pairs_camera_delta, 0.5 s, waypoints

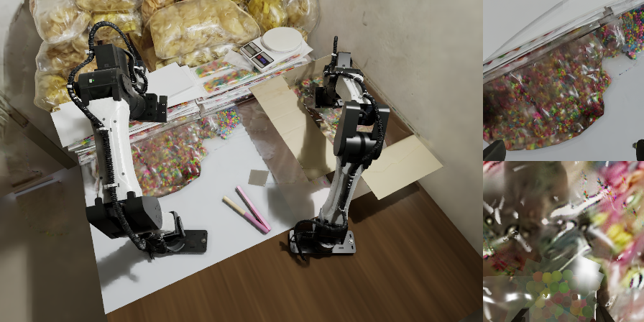R 306 -214 1029, 2 9 100, 100 0 -2, 47. L -255 -128 749, 1 3 100, 100 1 -1, 94. Camera 896, -1 -48 -88

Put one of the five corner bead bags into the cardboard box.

R: position x=-18 y=-28 z=-82 rotation rx=-1.8 ry=-0.2 rz=+0.2 grip=-1 | L: position x=+0 y=+0 z=+0
